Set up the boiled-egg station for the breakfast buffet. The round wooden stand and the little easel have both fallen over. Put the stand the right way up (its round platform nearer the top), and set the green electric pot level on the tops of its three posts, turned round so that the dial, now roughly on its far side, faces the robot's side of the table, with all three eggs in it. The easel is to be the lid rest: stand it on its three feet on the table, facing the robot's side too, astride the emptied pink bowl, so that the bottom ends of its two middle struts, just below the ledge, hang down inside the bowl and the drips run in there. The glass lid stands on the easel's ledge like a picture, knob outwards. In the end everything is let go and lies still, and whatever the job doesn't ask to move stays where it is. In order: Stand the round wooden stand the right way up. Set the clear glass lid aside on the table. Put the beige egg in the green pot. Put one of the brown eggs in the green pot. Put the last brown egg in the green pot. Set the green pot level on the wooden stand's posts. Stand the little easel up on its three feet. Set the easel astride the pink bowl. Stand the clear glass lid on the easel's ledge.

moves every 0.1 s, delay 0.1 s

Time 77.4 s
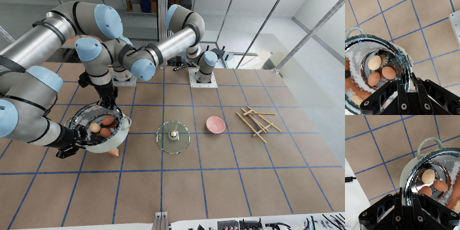C560 R408638287504599510531490595024 L425639340490599492529510595030

R500502500
R500502499500499500533 L500499500500501500527
R501502499500499500533 L500498500500501500526
R501502499500499500533 L500498500500500500527
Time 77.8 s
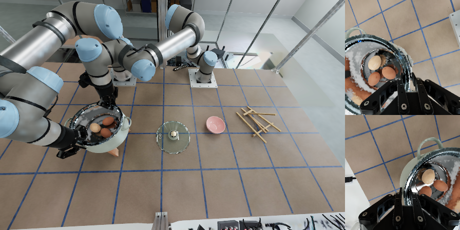C560 R408639287504599510531490595024 L425639340490599492529510595030

R501502499500500500533 L500498500500500500526
R501502500501500500528 L500499499500500500525
R501502500501500500511 L500500499500500500509
hold
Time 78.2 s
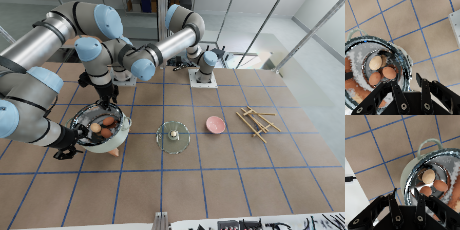C560 R408639287503599509530490595057 L425639340490599492530510595056

hold
hold
hold
hold
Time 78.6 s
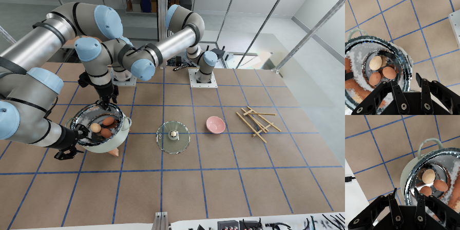C560 R408639287503599510530489595056 L425639340490599492530510595056

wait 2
R499491499 L501491501
R499483499 L502483502
R498465497 L504465503
R497451496 L506448504
R487445500 L516444498498505501500
R477443506 L526445492497509502500
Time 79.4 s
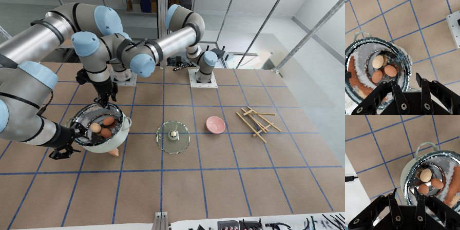C560 R408632287503599510530489595056 L425633340490599493530510595056

R456453518 L545460478494518503500
R438463529 L561475466492525505500
R422470539499500500510 L576489456489532505500
R412476546499500500510 L587498451487536505500
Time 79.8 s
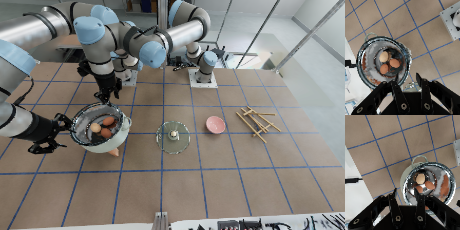C560 R399621290503599510530489595056 L435622336487599490542515590056

R407480549500500500518 L595503450484539504500
R405481550500500500518 L600506452482540503500
R412483547500500500522 L604507455480540501500
R420485543500500500518 L607508458478539500500
